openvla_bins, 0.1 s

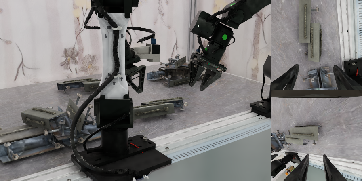R 195 -17 1067, -42 89 18, 88 35 33, 37. L -7 -15 984, 33 87 37, 38 24 -89, 84. Camera 401, 0 -95 -30

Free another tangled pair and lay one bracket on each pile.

128 129 128 128 127 128 100 129 130 129 128 128 128 223
